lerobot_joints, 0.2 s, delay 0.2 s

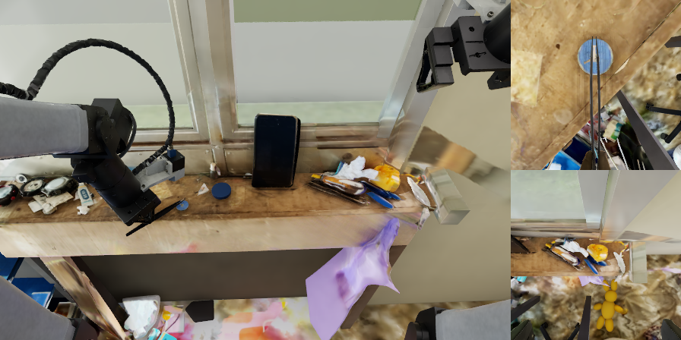R joints -12 77 98 -82 -5 -12, 281 -275 306, 48 -2 -88, 1 -100 2, 93. L joints -2 89 49 -43 9 44, 271 193 33, 11 -16 -98, -73 -68 3, 5. Camera -82 3 539, 68 -2 -73, -3 -100 0
{"right_j1.pos": -12.0, "right_j2.pos": 77.1, "right_j3.pos": 97.8, "right_j4.pos": -82.4, "right_j5.pos": -4.9, "right_j6.pos": -11.7, "right_grip.pos": 100, "left_j1.pos": -2.0, "left_j2.pos": 89.2, "left_j3.pos": 49.2, "left_j4.pos": -42.9, "left_j5.pos": 9.1, "left_j6.pos": 44.0, "left_grip.pos": 6}

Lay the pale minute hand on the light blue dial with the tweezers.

{"right_j1.pos": -12.0, "right_j2.pos": 77.1, "right_j3.pos": 97.8, "right_j4.pos": -82.4, "right_j5.pos": -4.9, "right_j6.pos": -11.7, "right_grip.pos": 100, "left_j1.pos": 2.9, "left_j2.pos": 92.7, "left_j3.pos": 53.5, "left_j4.pos": -44.7, "left_j5.pos": 15.2, "left_j6.pos": 65.1, "left_grip.pos": 4}
